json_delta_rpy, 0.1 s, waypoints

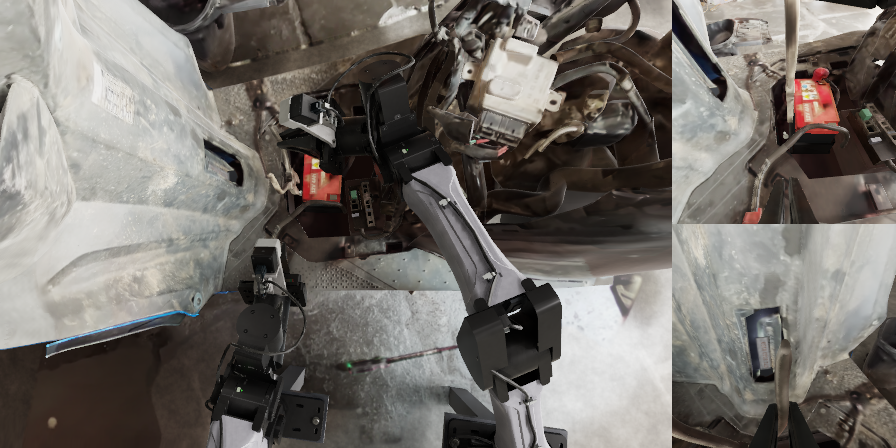R 456 214 183, -5 96 -28, 100 6 0, 9. L 288 212 104, 90 7 -44, 8 -100 0, 5. Camera 236 71 785, 16 8 -98, 12 -99 -6

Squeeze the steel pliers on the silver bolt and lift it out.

{"right": {"position": {"x": -2.4, "y": 1.3, "z": 24.9}, "rotation": {"roll": 2.9, "pitch": -3.6, "yaw": 1.1}, "grip": 0.00}, "left": {"position": {"x": 0.1, "y": 0.0, "z": -0.1}, "rotation": {"roll": -0.1, "pitch": -0.5, "yaw": -0.2}}}
